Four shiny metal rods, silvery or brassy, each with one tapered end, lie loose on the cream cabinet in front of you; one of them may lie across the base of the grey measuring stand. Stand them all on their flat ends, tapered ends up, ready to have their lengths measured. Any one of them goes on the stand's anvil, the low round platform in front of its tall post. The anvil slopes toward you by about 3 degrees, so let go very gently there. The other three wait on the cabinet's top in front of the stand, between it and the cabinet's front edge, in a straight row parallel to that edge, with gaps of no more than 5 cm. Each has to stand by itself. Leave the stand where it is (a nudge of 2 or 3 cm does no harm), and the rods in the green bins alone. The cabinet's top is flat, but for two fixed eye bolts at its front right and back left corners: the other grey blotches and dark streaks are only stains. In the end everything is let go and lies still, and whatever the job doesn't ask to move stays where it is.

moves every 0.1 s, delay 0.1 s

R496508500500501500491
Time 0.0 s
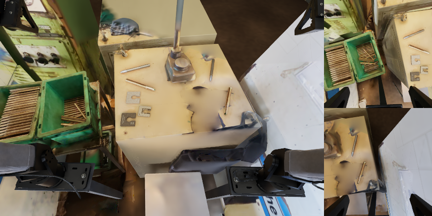C558 R593556341503588547600500494092 L418560343504590544600498494092

R492516499501503500491
R486527499502505500486
R483528499506507499490
R490513502508507499495
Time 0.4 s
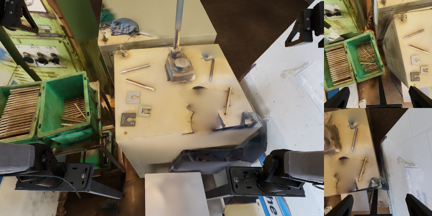C558 R590566340502591542600500494077 L418560343504590544600498494092

R491512505510509499490
R491516508510510499490
R488522505508509499495
R488523505509510499491
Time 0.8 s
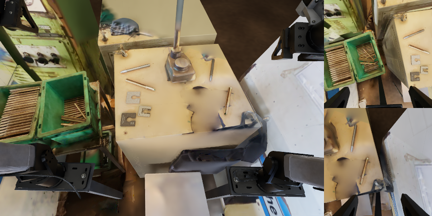C558 R585575339505590543599499489065 L418560343504590544600498494092

R488523508510511499491
R487525507510511500494
R487525508510511500490
R487526509511512500491
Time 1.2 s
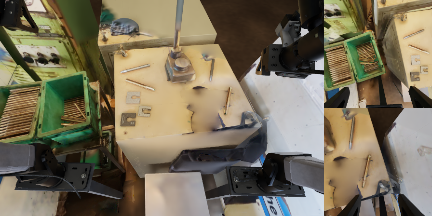C558 R580587338509590543599498484054 L418560343504590544600498494092

R487526508511512500495
R487526508511512500490
R487526509512512500490
R488524510512512501495
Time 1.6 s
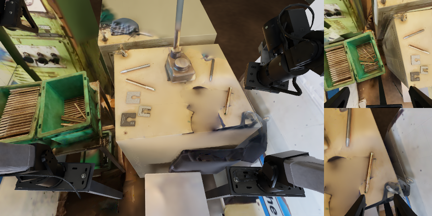C558 R574600337513589545597497478041 L418560343504590544600498494092

R488526510511512501500
R489526511510512501500
R490525510508511501500
R492521510508510501500
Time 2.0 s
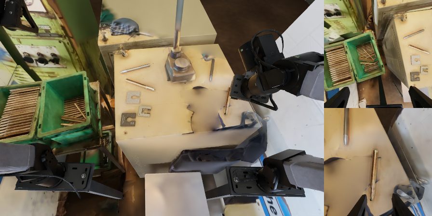C558 R569611337517586547596497471039 L418560343504590544600498494092

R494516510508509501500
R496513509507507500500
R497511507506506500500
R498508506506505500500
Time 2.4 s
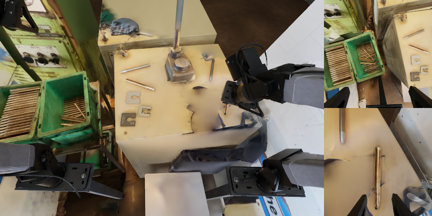C558 R567618338519585549594499466039 L418560343504590544600498494092

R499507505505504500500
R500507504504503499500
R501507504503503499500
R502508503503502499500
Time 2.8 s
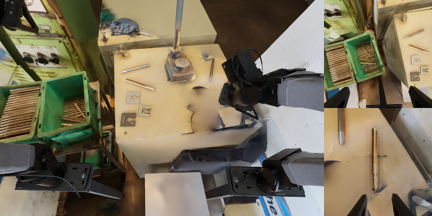C558 R566621338519584550593500464039 L418560343504590544600498494092

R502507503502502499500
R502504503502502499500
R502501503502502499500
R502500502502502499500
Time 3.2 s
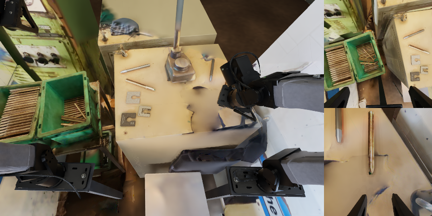C558 R566623338519584551593500464039 L418560343504590544600498494092

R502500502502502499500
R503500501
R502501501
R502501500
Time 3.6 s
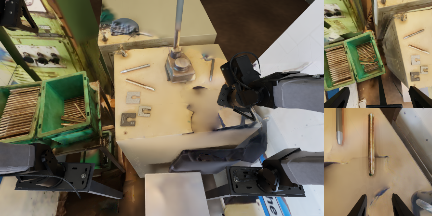C558 R567623339520583552593501463039 L418560343504590544600498494092

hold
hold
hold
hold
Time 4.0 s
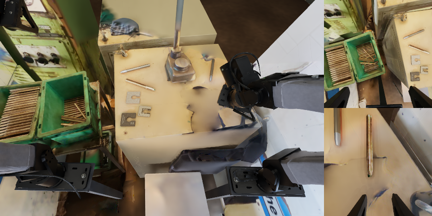C558 R567623339521583552592500462039 L418560343504590544600498494092

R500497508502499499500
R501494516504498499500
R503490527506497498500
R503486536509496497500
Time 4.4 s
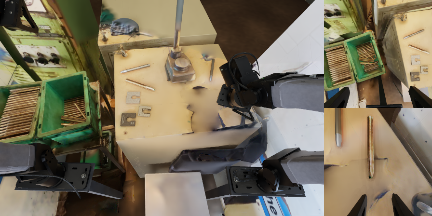C558 R567624340521582553593500462039 L418560343504590544600498494092

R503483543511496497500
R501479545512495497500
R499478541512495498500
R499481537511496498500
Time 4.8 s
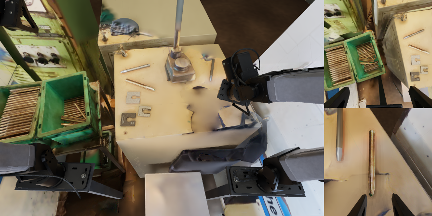C558 R569623348523579557593499464039 L418560343504590544600498494092

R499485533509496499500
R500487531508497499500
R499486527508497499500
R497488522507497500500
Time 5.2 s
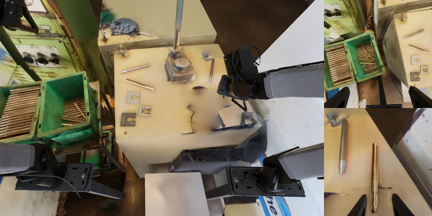C558 R570623354523575561594499466039 L418560343504590544600498494092

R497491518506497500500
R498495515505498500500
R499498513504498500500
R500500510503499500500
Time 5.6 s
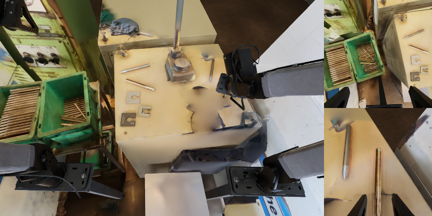C558 R569623356523573564594500467039 L418560343504590544600498494092

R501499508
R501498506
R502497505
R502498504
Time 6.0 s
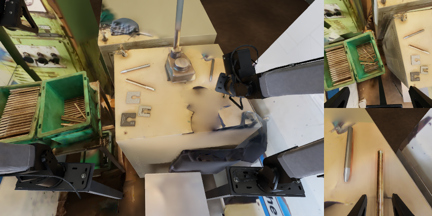C558 R569623357522572565594501467039 L418560343504590544600498494092

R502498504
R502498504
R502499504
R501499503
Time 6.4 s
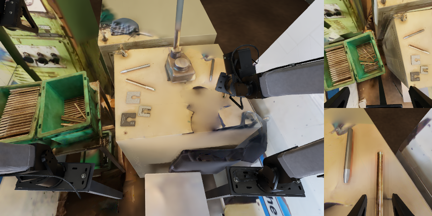C558 R569623358523572566594501467039 L418560343504590544600498494092

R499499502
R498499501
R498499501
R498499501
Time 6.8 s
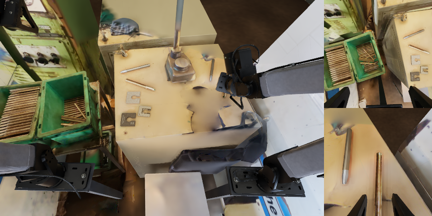C558 R570623358523572566595500467039 L418560343504590544600498494092

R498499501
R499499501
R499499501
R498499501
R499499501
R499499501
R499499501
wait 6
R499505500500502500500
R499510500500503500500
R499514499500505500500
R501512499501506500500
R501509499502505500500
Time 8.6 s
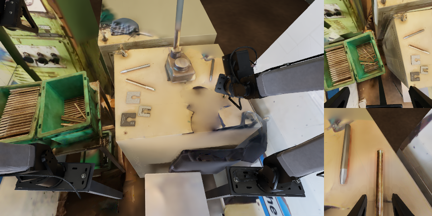C558 R569626359523573564594500467039 L418560343504590544600498494092

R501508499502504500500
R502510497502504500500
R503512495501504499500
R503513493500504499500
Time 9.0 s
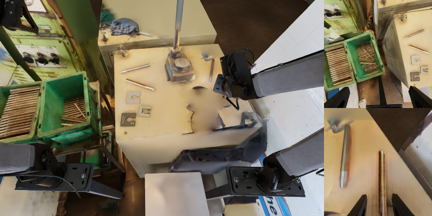C558 R569628360523572566594502465039 L418560343504590544600498494092

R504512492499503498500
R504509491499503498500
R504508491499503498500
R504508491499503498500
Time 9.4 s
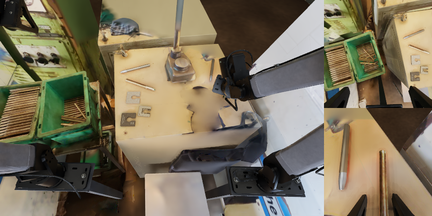C558 R569629361523572566594502465039 L418560343504590544600498494092

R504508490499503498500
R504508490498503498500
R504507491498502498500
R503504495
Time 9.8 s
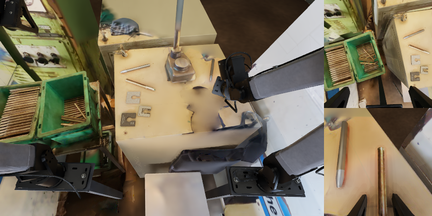C558 R569630359524572566593501464039 L418560343504590544600498494092

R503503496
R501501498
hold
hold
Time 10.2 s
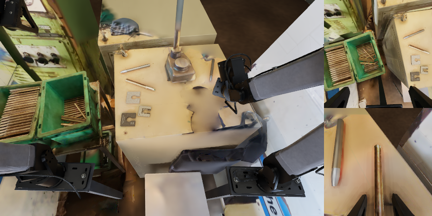C558 R570631358526572565593500462039 L418560343504590544600498494092

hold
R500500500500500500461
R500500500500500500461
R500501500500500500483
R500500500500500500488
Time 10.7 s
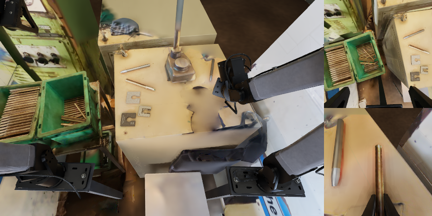C558 R570631358526572565593500462013 L418560343504590544600498494092

R500500500500500500488
R500500500500500500487
R500493500
R500486499
R500474500
R500461500
R494458503498500505490
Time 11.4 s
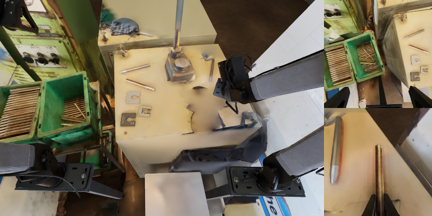C558 R570630357527573563593498463013 L418560343504590544600498494092

R488458506498500510490
R482469502493501516490
R478479495489501520490
R475484490487502524490
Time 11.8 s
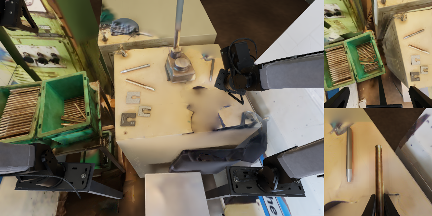C558 R567621357522578559592503462013 L418560343504590544600498494092

R472483489486503526490
R471481487486504527490
R470477487487505528490
R470476486486506528490
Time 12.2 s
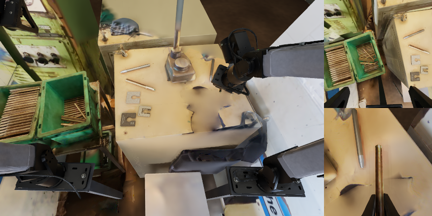C558 R560620354506588547589516458013 L418560343504590544600498494092

R470474484485508528490
R470471485484509527490
R470471484483509526490
R471473483482509525490
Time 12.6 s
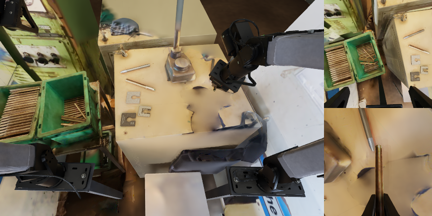C558 R553616351488593534580529448013 L418560343504590544600498494092

R472476481480509524490
R472479479477509523490
R472481478476510522490
R473481478475510522490
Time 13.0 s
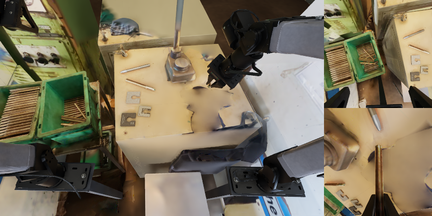C558 R546612347473594521569534436013 L418560343504590544600498494092

R473480477475511521490
R473478478474511521490
R473478478474511520490
R474477478473511520490
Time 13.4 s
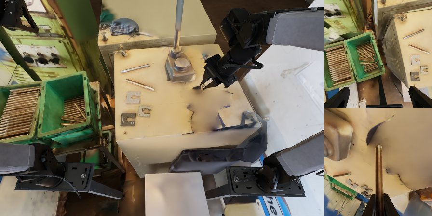C558 R539610343459591506556530423013 L418560343504590544600498494092

R475477478472511519490
R477477479471511519490
R479477480471511519490
R483480481470511518490
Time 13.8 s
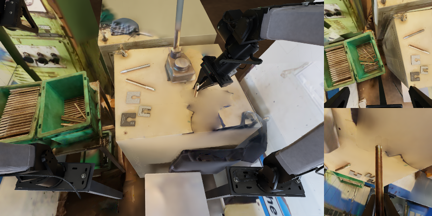C558 R534608339448585491544518412013 L418560343504590544600498494092

R485483483470511518490
R488487487477508515490
R491489490484506512490
R492489492490504510490
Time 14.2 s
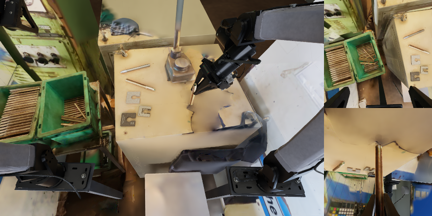C558 R531610336439576480535504406013 L418560343504590544600498494092

R494491492492503509490
R495495493492502508490
R495498493493502508490
R495498495493502508490
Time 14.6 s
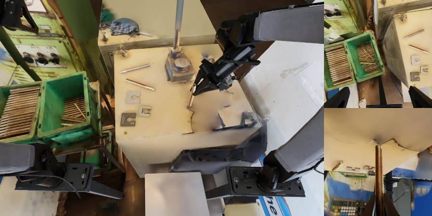C558 R531610335437575479534502406013 L418560343504590544600498494092

R495495495494502508490
R495492496494502508490
R495491495495502508490
R495491495495502508490
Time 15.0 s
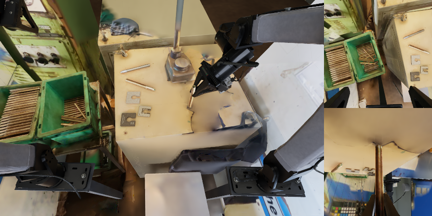C558 R531612335437575478534501406013 L418560343504590544600498494092

R495491495495502508490
R495490495495502507490
R495492496496501505490
R497494495496501504490
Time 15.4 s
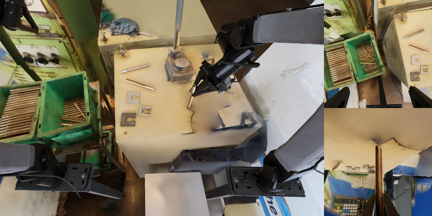C558 R530611335434572478533501405013 L418560343504590544600498494092

R498496496497500502490
R500497496
R501499496
R501499497
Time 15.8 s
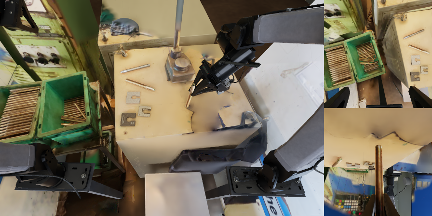C558 R529610334431569477532500405013 L418560343504590544600498494092

hold
hold
hold
hold
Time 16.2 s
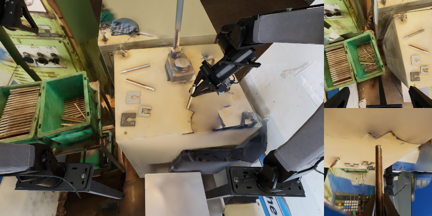C558 R529609333432569476532499405013 L418560343504590544600498494092

hold
R500503502
R500506502501500499490
R500509502
R500510502502500498490
R500512502
R500515503
R501514504
R501513505
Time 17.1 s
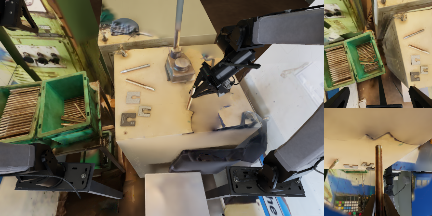C558 R530611333432569475532498405013 L418560343504590544600498494092

R501510505503500499490
R500509505503500499490
R500509504503500499490
R500509504
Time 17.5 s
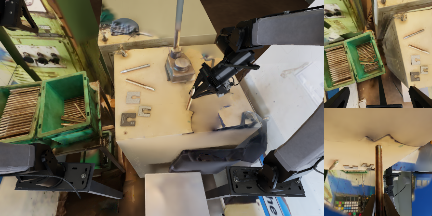C558 R530611333432569475532498405013 L418560343504590544600498494092

R501507504
R501505504
R500503502
R500501501
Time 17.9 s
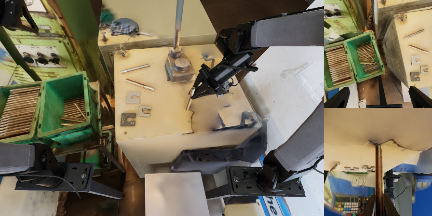C558 R530613334432570477532500405013 L418560343504590544600498494092

hold
hold
R501501500500500499517 L505505505500504499492
R501501500500500499517 L510509510500509499492
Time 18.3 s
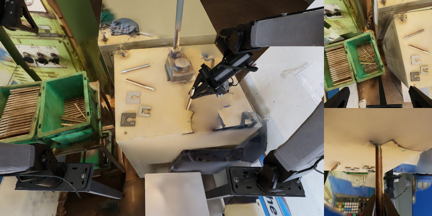C558 R530613334432570477532500405014 L418560343504590544600498494090

R504500501500500499515 L518517518500516497489
R508498502 L526523526500522496493
R514496504 L532525531502525495489
R520494506 L534525533503525494492
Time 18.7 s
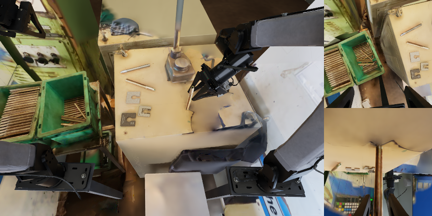C558 R530613335432570478531500405029 L421566346510591540598497482076

R520492505 L530519530505522495500
R519488504502496499500 L530518530506521495492
R517484503505494498500 L531520530506521494492
R517483503507493498500 L533522530505521494500
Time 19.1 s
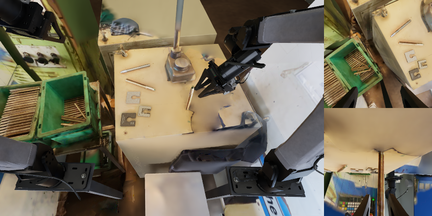C558 R536613337432571480530501405029 L429574354521591537593494463065

R517481504509493497500 L533525530505521494492
R517478504511492497500 L534525530506521494493
R517475504513491496500 L535526529507521494500
R513476502512493497500 L527517522506517494500
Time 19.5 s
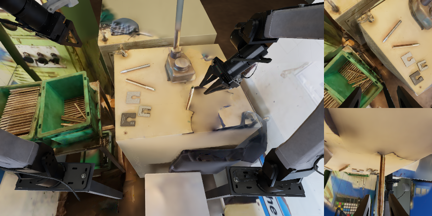C558 R541611340435574481534507406029 L438583361530589533584491447056

R513473502513492497500 L527517522507517494492
R514471503515492497500 L529519523507517494492
R516469506517491496500 L534526525507519493500
R513472504515492497500 L529522519505516494500
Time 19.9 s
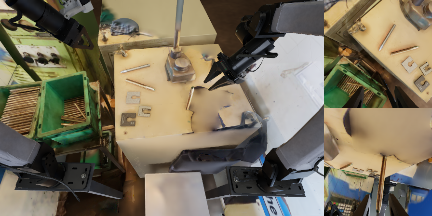C558 R544607342438577486540515409029 L444590368537587532575492435048

R513471504515492496500 L528522519506516493493
R514471504516491496500 L529521520508517493493
R517468506518490495500 L534527523508519492500
R514471504515492496500 L528521516506516493500
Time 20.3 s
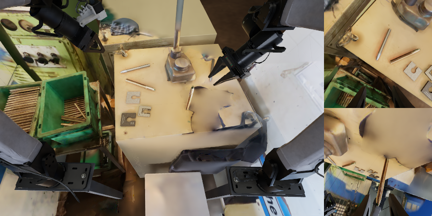C558 R547603344442581492546524414029 L451598373544585529566492425042

R515470504516491495500 L528521516507516493494
R516470504517491495500 L529521516509517492494
R518469505519490494500 L531526517509519492500
R520465507521489493500 L533533516509520492500
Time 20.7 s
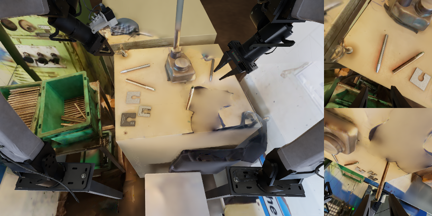C558 R551599347445584498552532421029 L457606378551582528555494417036

R522464507522488491500 L533533516510520492500
R519468506520489492500 L529524514510517492500
R520470504520489491500 L526522512509515492500
R520471503519489490500 L523519509509514492500
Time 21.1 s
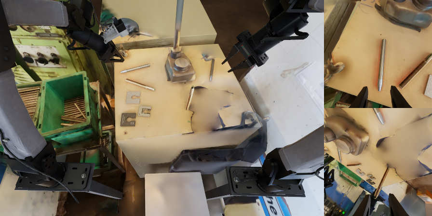C558 R556593349451587508560540431029 L464616383557578524542498409036

R520471504518489490500 L521519507507513493500
R519471504518489490500 L517518502505510494500
R518473503516490491500 L514515499503507494500
R516474501515490491500 L512511497502505495500
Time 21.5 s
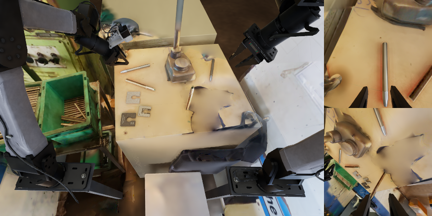C558 R561589351457589515568543441029 L467622386561575524535502406036

R514475501514491492500 L511510497501505495500
R511477501512493494500 L510509497500505495500
R510477500512493494500 L510507496499505495500
R511476501512493494500 L509506495499504496500
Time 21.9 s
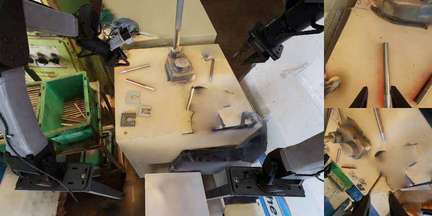C558 R564587352460590518574543448029 L468624386562574525534504406036

R511475501512493493500 L509504495499504496500
R511475501512494494500 L509503495499504496500
R509477500510495495500 L509504495499504496500
R507479499509496496500 L508503495499503496500
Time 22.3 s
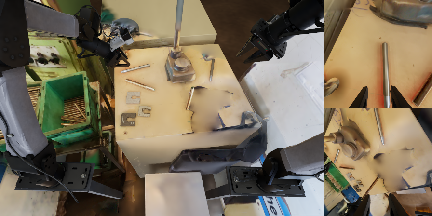C558 R566586352463591520578542453029 L468625386563574524533503406036

R505480499508497497500 L505503496499502497500
R504480499508497497500 L503501497
R504480499508497497500
R504480499507498498500
